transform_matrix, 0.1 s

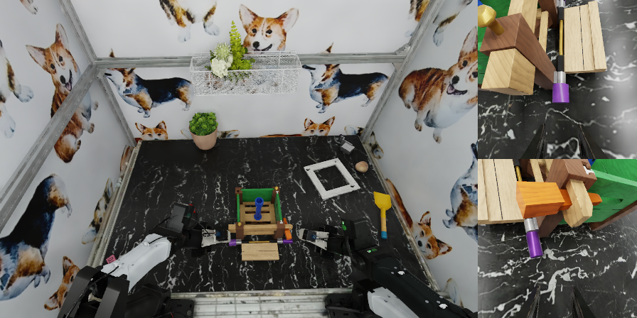R 204 -175 62, 48 62 -63, 88 -28 39, 32. L 199 131 65, 17 -69 -71, -97 -1 -23, 32. Camera -130 61 891, 64 -1 -76, -3 -100 -1
right matrix: -0.062 0.877 0.476 0.204 0.733 -0.283 0.619 -0.175 0.678 0.387 -0.625 0.062; gripper: 0.032
left matrix: -0.147 -0.974 0.173 0.199 -0.728 -0.012 -0.686 0.131 0.670 -0.226 -0.707 0.065; gripper: 0.032

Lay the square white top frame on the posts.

right matrix: 0.163 0.828 0.536 0.225 0.683 -0.487 0.544 -0.190 0.712 0.278 -0.645 0.069; gripper: 0.033
left matrix: -0.145 -0.977 0.157 0.199 -0.717 -0.006 -0.697 0.129 0.682 -0.213 -0.700 0.069; gripper: 0.031
